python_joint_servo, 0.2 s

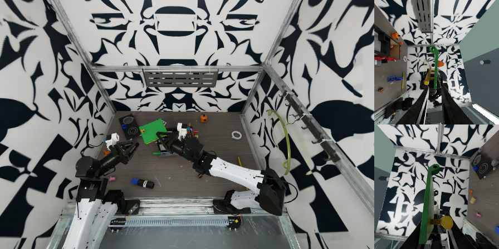R joints 57 75 53 25 0 82, 239 72 358, 54 84 4, 14 -4 -99, 30. L joints 0 25 31 5 50 -94, 195 175 359, 63 -77 13, -14 5 99, 27. Camera -129 -46 891, 63 -2 -77, -1 -100 1
right.servo_j([1.002, 1.301, 0.923, 0.434, -0.003, 1.435])
right.gripper.move(0.030)
left.servo_j([0.007, 0.428, 0.537, 0.083, 0.878, -1.644])
left.gripper.move(0.027)

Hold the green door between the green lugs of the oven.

right.gripper.move(0.000)
left.servo_j([-0.036, 0.461, 0.550, 0.086, 0.801, -1.598])
left.gripper.move(0.028)
